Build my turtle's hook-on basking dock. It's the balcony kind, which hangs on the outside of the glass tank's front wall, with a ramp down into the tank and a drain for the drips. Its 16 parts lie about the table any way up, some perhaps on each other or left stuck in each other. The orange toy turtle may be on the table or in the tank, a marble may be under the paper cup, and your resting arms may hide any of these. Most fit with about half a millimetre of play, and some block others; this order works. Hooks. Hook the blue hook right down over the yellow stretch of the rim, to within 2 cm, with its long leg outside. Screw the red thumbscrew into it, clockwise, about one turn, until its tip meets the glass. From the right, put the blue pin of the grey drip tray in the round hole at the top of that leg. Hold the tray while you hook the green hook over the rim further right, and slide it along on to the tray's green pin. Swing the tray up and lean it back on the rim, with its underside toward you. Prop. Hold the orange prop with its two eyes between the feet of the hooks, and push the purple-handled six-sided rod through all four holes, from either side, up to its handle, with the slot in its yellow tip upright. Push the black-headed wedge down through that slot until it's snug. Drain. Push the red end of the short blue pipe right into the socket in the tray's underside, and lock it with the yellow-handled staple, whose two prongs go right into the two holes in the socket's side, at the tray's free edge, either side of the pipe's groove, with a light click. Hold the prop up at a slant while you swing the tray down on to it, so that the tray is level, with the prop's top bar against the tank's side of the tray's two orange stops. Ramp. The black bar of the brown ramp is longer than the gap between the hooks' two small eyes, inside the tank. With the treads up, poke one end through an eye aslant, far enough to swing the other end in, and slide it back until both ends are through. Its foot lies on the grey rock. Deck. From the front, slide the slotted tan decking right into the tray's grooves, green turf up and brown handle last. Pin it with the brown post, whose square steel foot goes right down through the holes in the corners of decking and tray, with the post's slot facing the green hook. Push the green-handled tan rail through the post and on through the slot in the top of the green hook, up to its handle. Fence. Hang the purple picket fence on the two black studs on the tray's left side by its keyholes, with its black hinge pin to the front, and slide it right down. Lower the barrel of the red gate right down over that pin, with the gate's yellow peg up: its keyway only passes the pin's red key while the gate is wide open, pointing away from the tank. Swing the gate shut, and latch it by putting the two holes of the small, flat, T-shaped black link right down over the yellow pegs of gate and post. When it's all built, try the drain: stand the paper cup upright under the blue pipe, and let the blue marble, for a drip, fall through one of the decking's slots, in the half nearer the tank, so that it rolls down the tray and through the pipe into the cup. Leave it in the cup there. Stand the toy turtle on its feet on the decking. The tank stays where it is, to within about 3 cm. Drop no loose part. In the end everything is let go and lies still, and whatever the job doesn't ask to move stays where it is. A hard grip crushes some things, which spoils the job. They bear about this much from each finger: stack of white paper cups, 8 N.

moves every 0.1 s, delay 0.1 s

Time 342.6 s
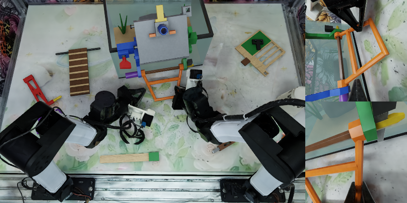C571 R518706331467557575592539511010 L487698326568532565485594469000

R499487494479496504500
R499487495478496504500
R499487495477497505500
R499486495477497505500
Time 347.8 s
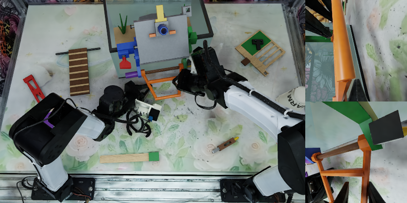C571 R517694330453580537585553493030 L493700331568533565485594469000

R520471472498499499507 L501494499501504498500
R518461467501498501507 L501489497502507496500
R513470467501498501500 L502486496502508495500
R511479464501497500509 L503482496503511493500
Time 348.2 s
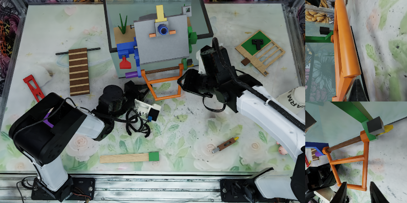C571 R521682325451577541583555496037 L493700331571532563485594469000

R510484461503496500509 L504478495504513491500
R509485462503496500505 L505476495504513490500
R504475477506496498500 L506473495505516488500
R501469495508497495500 L507470495505519486500
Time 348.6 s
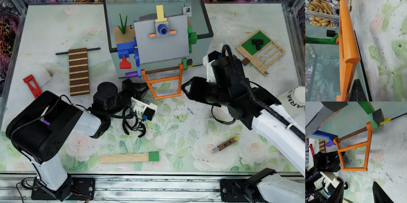C571 R523674316448573545582557503045 L492697331578527557489595470000

R501478501505498494500 L506474496504516488500
R501475512506499492500 L506477496504516489500
R501477519505500490500 L506477496503516490500
R500476526505501488500 L506476498503517489500
